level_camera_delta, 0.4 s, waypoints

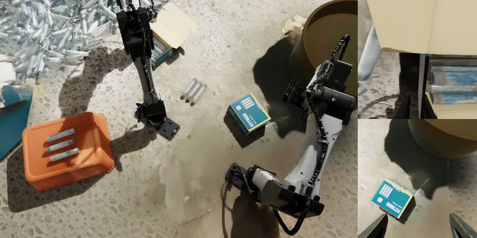R 394 709 314, 23 87 43, 89 0 -46, 82. L -181 930 717, 4 100 0, 72 -2 -70, 17. Camera 983, 0 95 33, 100 0 0

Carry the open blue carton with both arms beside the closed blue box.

R411533569512507497486 L509503499498501499483
